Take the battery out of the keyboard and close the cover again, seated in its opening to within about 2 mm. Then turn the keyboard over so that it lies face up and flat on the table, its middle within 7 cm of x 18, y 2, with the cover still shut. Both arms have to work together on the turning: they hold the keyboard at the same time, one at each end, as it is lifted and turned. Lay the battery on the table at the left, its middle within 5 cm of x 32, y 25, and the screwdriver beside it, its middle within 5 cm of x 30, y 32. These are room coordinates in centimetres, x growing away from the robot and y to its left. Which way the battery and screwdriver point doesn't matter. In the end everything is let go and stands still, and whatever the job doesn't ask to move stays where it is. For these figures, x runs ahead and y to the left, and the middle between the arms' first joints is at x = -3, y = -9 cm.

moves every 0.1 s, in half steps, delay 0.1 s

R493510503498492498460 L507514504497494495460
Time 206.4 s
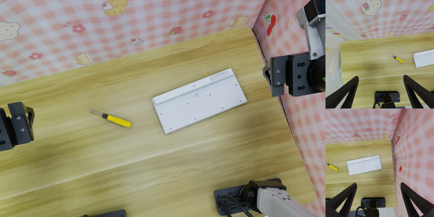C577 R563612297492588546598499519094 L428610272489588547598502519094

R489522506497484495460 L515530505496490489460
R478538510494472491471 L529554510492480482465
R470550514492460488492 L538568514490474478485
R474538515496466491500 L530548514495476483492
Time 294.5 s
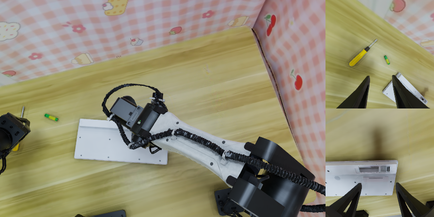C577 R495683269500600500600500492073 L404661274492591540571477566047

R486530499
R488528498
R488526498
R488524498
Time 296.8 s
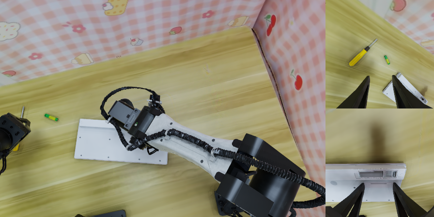C577 R493686269500600500600500493060 L405662274492591540571477566047

R502502500500500500495
R502502500500500500495
R502502498500500500508
hold
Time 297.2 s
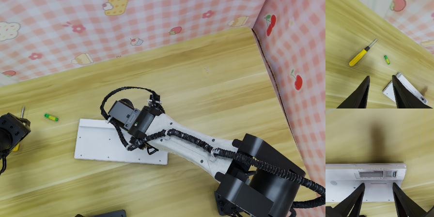C577 R493686269500600500600500493059 L405662274492591540571477566047

R504502499
R504502499
R504502499
R504502499
R504502499
R504502499
R504490499
R504480499
R503458507
R503436515
R503424533
R506422550
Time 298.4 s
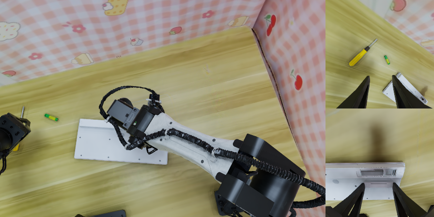C577 R492684269500600500600500493060 L405662274492591540571477566047

R515436546
R522452533
R521464519497496495500
R516468513496496497500
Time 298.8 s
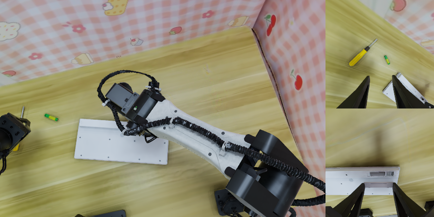C577 R492678276498600501600502491060 L405662274492591540571477566047

R512472513
R512476511
R511478506
R511478506
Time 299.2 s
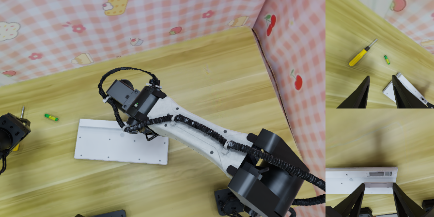C577 R492677277499600501600501492060 L405662274492591540571477566047

R509478508
R509478508
R507482506
R506488501
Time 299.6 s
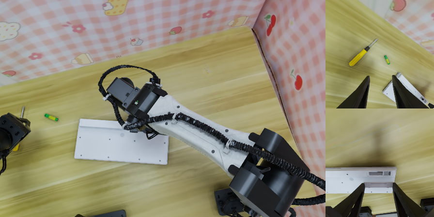C577 R493675277499600501600501492060 L405662274492591540571477566047

R504492499
R502492500
R498494502
R497494504
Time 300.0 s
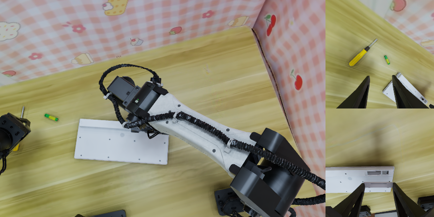C577 R494675277501600500600499493060 L405662274492591540571477566047

R497494504
R498494502
R498494502
R498496502
R498496502
R498496502
R498496502
R498496502
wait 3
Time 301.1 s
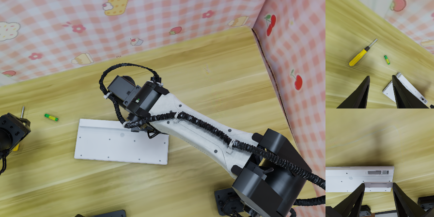C577 R494674277500600500600500493060 L405662274492591540571477566047

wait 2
R498510500
R498520500
R498528500
R500536498
R503542495
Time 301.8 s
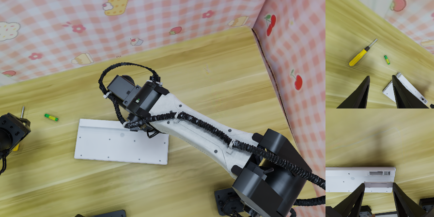C577 R493675278498600501600502493060 L405662274492591540571477566047

R505542495
R505538495
R506540493497500495500
R508544491495500493500
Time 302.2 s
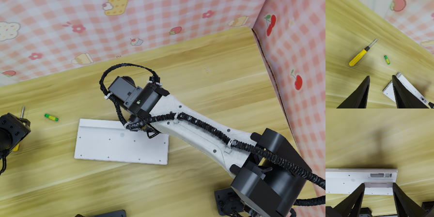C577 R492676279497600502600504493060 L405662274492591540571477566047

R510548490495500493500
R510548490495500493500
R510548490494500491500
R510546490494500491500
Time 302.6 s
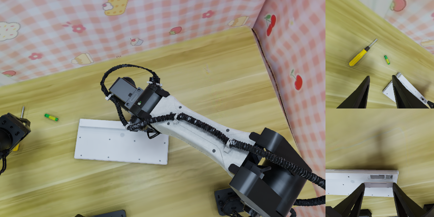C577 R492678279496600503600504493060 L405662274492591540571477566047

R510544492494500491500
R510544490494500491500
R512544490494500491500
R513544488494500491500
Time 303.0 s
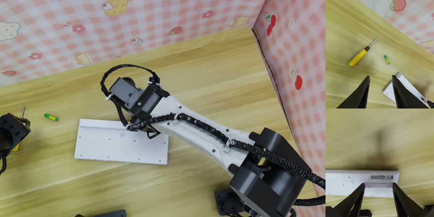C577 R492678279495600503600505493060 L405662274492591540571477566047

R513544488494500491500
R513544488492500490500
R512538490494500491500
R508522493497498495500
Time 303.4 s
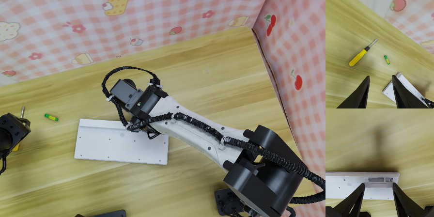C577 R493681278498600501600502493060 L405662274492591540571477566047

R503506496
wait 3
R500500500
R500502500
R500502500
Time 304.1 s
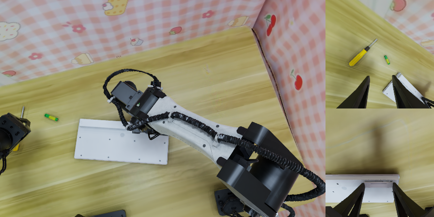C577 R493683278499600500600501493060 L405662274492591540571477566047

R500504500
hold
hold
R498500500
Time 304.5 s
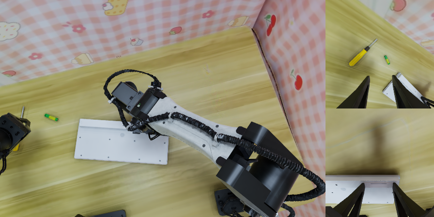C577 R494684277499600500600501493060 L405662274492591540571477566047

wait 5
R500500500500500500514
R500500500500500500512
R502502500498500498507
R507502497
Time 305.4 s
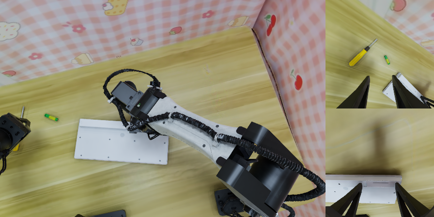C577 R493684278497600501600503493071 L405662274492591540571477566047

R507502497
R507502497
R507502497
R506502499
R509492498
R511482498
R511466498
R508448502
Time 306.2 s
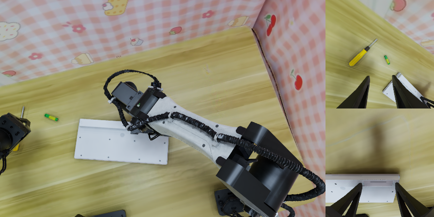C577 R494684277500600499600500493071 L405662274492591540571477566047

R503440505505498503500
R501438506507500506500
R498444508509500508500
R496448511511500508500
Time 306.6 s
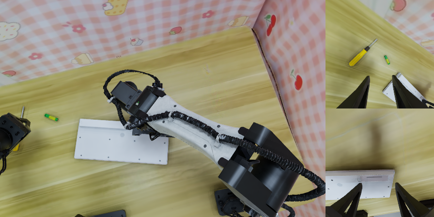C577 R496681275503600496600496494071 L405662274492591540571477566047

R491454514510500510500
R491458514510500510500
R489460514510500510500
R488460516510502510500
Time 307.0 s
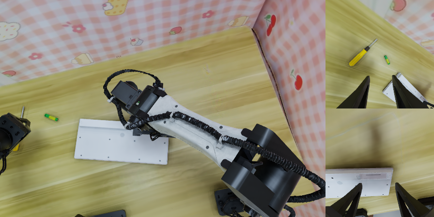C577 R496680275504600496600496494071 L405662274492591540571477566047

R491464514510502510500
R494476511507502506500
R499492506
hold
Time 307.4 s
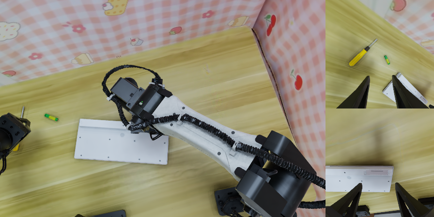C577 R495675277499600500600501494071 L405662274492591540571477566047

R502506500
R502506500
R500506498
R500506498
R500506498
R500506498
R500506498
R500506498
R500506498
R500506498
R500504498
R500504498
R500504498
R500504498
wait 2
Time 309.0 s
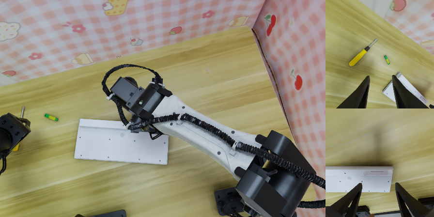C577 R495675277499600501600501494071 L405662274492591540571477566047

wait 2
R500502500500492502495 L510504502499496496500
R502502500500484502495 L522508504496492489500
R502502500501470504495 L539516508492482480500
R502504498501458506495 L557522510486476470500
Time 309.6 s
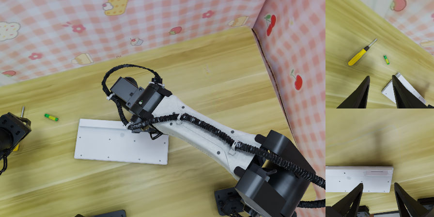C577 R495675277499600501600501498066 L406662275494592540569475568047

R504504499500450510495 L568526508481468465500
R504504501501446513495 L572526507477462465500
R500498502503442517495 L570520508474458466500
R493492503504440519495 L569516512472456468500
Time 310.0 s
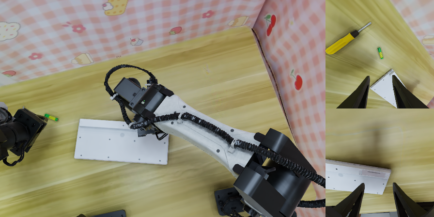C577 R497677277501600499599499516060 L416668277504595531556472578047

R489486502506438522495 L567516512469454471500
R487482503507438524495 L570516508467454473500
R487480503509438526495 L573518505464452476500
R487480503509442524495 L567516502463454480500
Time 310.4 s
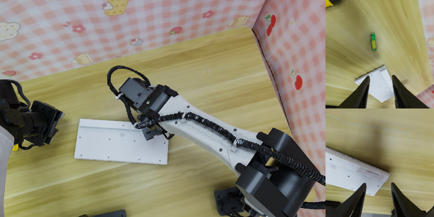C577 R499679277498600499591502541053 L427672281513597520537476590047

R485480503508454522500 L549510498470464486500
R483482503508456522500 L540508496471468490500
R485482503506460522500 L534504495473472492500
R487482501506462522500 L536504495475476493500
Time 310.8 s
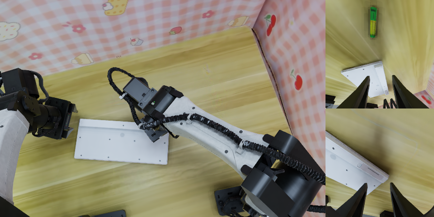C577 R499679277495600499580504560049 L435675282518598510521486597047

R485480501506468520500 L530502492478480496500
R485480501508468522500 L525502489480482496500
R485480501508466522500 L522500490480484496500
R485482501508464522500 L520500492480486496500
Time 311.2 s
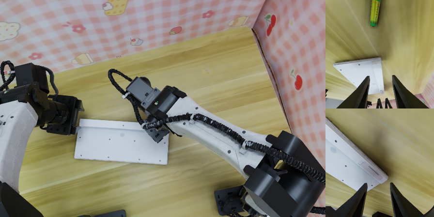C577 R500679277493600499571506570049 L439677283520598505512493599047

R483480503508468520500 L518498492482490498500
R483482503510462522500 L513496488486494499500
R485482501510454522500 L509494486488496500500
R487482501511446525500 L507494485490498500500
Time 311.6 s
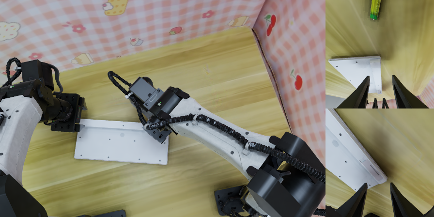C577 R500680277491600499558506581049 L441677284521598502508496600047

R485480503513442525500 L505494487490498500500
R483480503515440526500 L505494487490498498500
R481480502515438526500 L504496489492500498500
R481480502515442526500 L502498490494500501500
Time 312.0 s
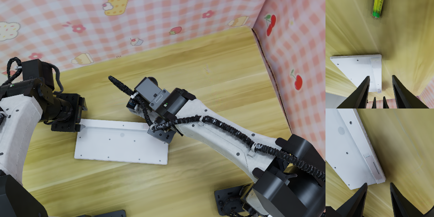C577 R501680277488599499540506592049 L441677283521598500507498600047

R483480503515444526500 L502500492
R483480503515452526500
R481478502513458525500
R479478504512470523500
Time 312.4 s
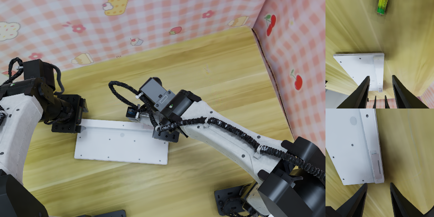C577 R502680277484599499516503599049 L442677282522598498507501600047

R477478503508478520500
R479478502506486520500
R479480502504490519500
R481480502504492519500
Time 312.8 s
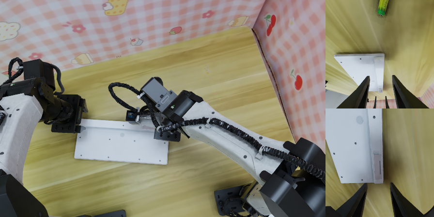C577 R502680277483599499510502599049 L442677282521598498507501600047

R481480502505492517500
R484480501505494515500
R487486501504496511500
R494496499501498506500
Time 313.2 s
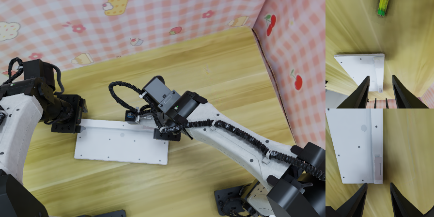C577 R500678277477597501507501600049 L442677282521598498507501600047

R498502500
hold
hold
hold
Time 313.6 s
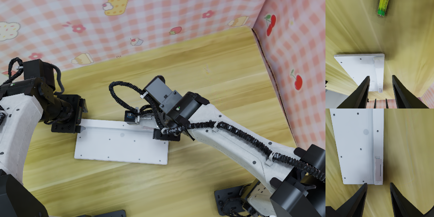C577 R499677277474597501506501600049 L442677282521598498507501600047

R500512500 L500510500
R498524500 L500520498
R498530500 L501526496500498498500
R496536497 L504534493
R496538499 L504536489
R496540497497500495500 L504534489
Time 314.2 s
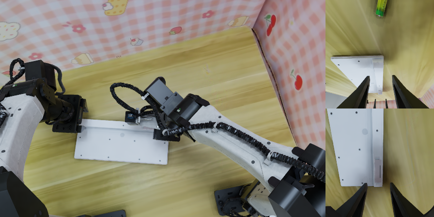C577 R499679277473596502506500600049 L442679282521598498507500600047

R498534498497500495500 L504526491
R498530498 L504522493
R499530496 L504524493
R499532496497500495500 L504524491
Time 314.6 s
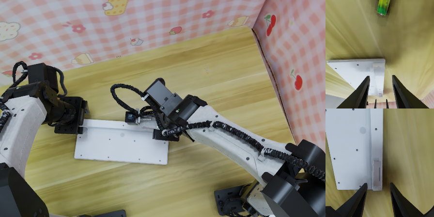C577 R498682278473596502506499600049 L442681282521598499506500600047

R501532494495500493500 L504526489
R503528495495500493500 L504522491
R503526496497500495500 L504520491
R503522496497500495500 L504518491
